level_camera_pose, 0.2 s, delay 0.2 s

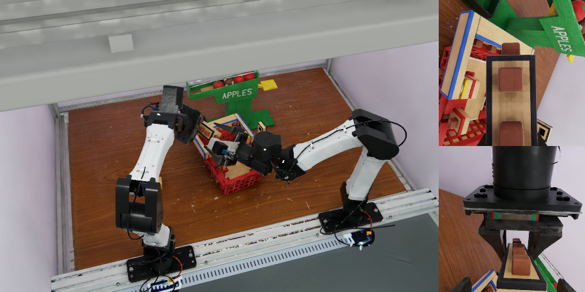R -6 898 851, -81 0 58, 38 -76 53, 72. L -54 911 913, 41 66 63, 40 -75 53, 31. Camera 1164, 1 74 67, 100 -1 0
R499724463419500558538424553072 L487728478541566563540425553031

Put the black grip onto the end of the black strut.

R495723465419498558540425553072 L487728478541566563540425553000
